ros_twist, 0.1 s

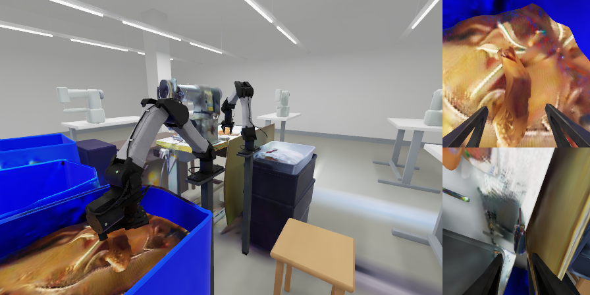R 307 -457 71, 17 -21 -96, -95 -28 -11, 48. L 41 636 -49, 55 -4 -83, -22 -97 -11, 92. Camera -524 910 369, 53 -81 -26, -84 -55 0

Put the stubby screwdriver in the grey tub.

right_twist: {linear: {x: -0.001, y: -0.005, z: -0.068}, angular: {x: 0.00, y: 0.00, z: 0.00}}
right_gripper: {position: 0.049}
left_twist: {linear: {x: -0.023, y: 0.032, z: -0.070}, angular: {x: -0.03, y: 0.17, z: -0.02}}
left_gripper: {position: 0.092}
